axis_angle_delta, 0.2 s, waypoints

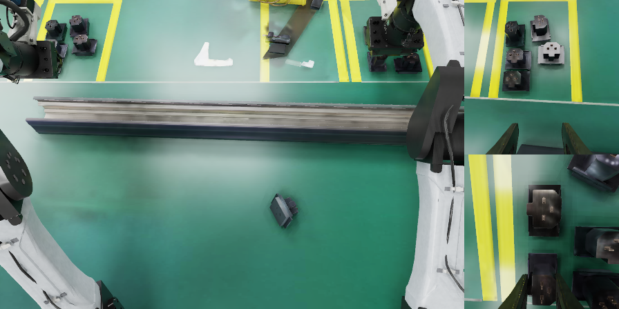R 572 -252 37, 30 4 -95, 3 -100 -3, 29. L 494 432 105, 60 6 -79, 3 -100 -4, 45. Camera -5 1 699, 44 7 -89, 4 -100 -6

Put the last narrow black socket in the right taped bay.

right position: 0.0 0.1 -0.4; rotation: -0.76 0.65 0.00 0.6; gripper: 4.0
left position: 0.2 0.2 1.0; rotation: 0.62 -0.78 0.05 1.4; gripper: 4.6
